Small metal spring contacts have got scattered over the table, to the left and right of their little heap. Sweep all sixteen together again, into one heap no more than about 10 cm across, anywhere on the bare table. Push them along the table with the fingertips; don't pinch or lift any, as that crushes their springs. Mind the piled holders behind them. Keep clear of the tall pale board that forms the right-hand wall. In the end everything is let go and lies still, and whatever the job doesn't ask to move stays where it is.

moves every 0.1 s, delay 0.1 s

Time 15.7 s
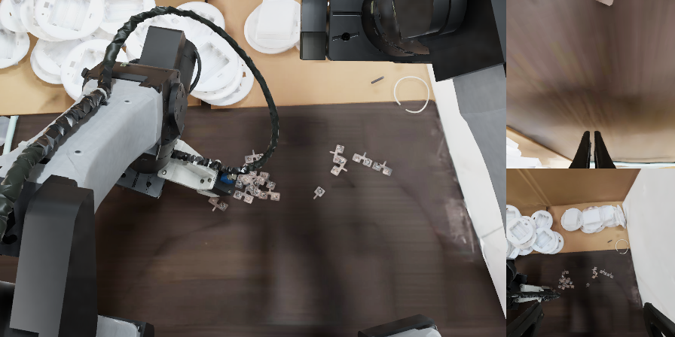C570 R529600317503586551600499496093 L466673309474596507471499404006

L545502457498482499500
L528515469498483499500
L513521482499486499500
L506517497501486499500
L509510507504488497500
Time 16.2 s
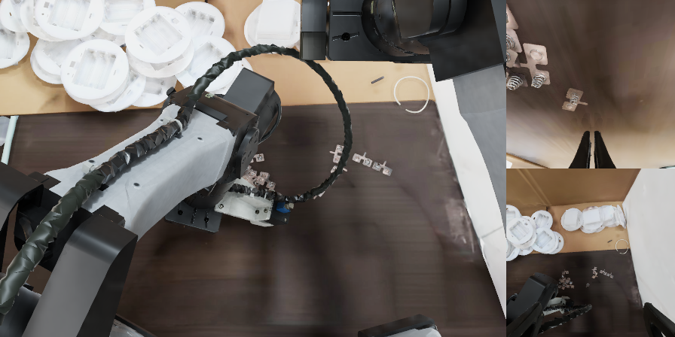C570 R529600317503586551600499496093 L481676298474596502480497402006

L517504506504482498500
L521500503502475499500
L535498509501470499500
L544498513501467499500
L539498514501465498500
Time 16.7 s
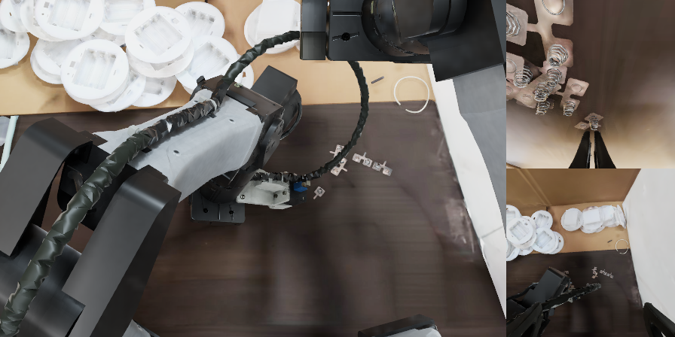C570 R529600317503586551600499496093 L487678300473596498503499400006

L529499510501464498500
L515490504501473498500
L509481501502483498500
L485474506502491495500
L463470513502495493500
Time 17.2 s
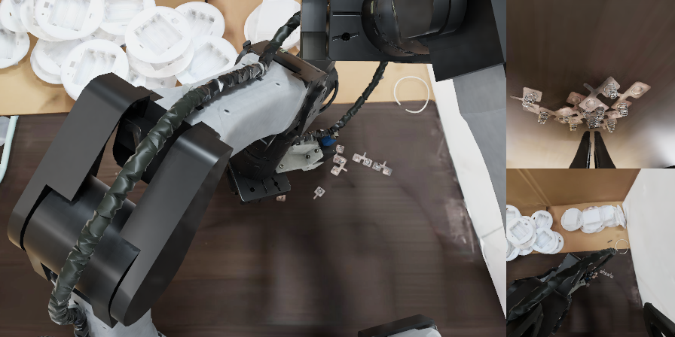C570 R529600317503586551600499496093 L496676305476597492532500405006

L448471525505497489500
L443478530506500489500
L463487518502505493500
L483492509500507497500
L499493504500508499500
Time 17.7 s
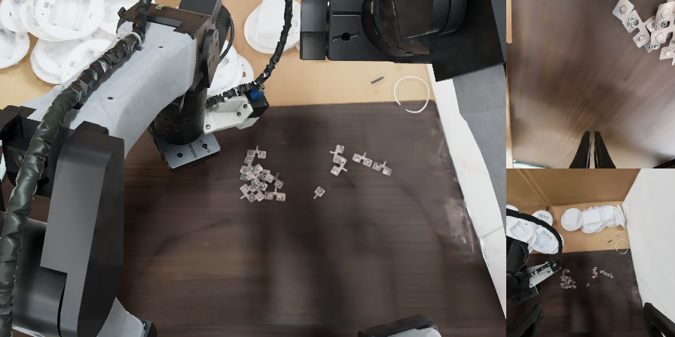C570 R529600317503586551600499496093 L477669313486599494542500409006

L503493503501505499500
L503493503501503499500
L503494503
L503494503
L503494503
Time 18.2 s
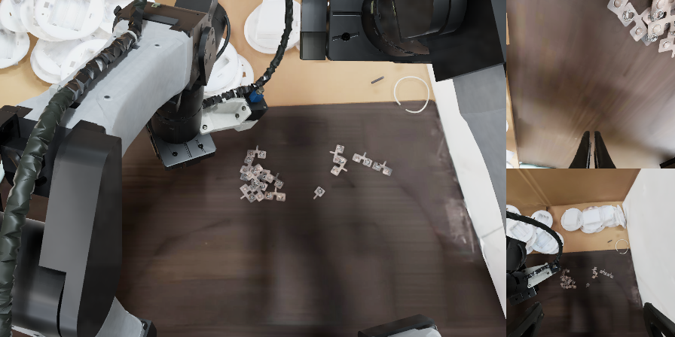C570 R529600317503586551600499496093 L477668313486599494538499407006

L502495502
L501497501
L501498500
L501498501
L501498501
